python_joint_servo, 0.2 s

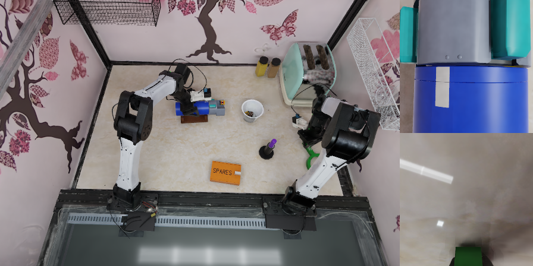R joints -18 111 68 -58 9 -41, 261 -429 16, -24 -9 -97, 37 -93 0, 16. L joints -20 128 101 -50 26 61, 420 68 55, 3 -47 -88, -100 -9 2, 64. Camera -130 20 875, 46 3 -89, 3 -100 -2
right.servo_j([-0.321, 1.933, 1.182, -1.012, 0.163, -0.724])
right.gripper.move(0.016)
left.servo_j([-0.348, 2.239, 1.764, -0.877, 0.460, 1.060])
left.gripper.move(0.064)

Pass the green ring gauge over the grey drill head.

right.gripper.move(0.000)
left.servo_j([-0.348, 2.241, 1.758, -0.869, 0.463, 1.058])
left.gripper.move(0.023)
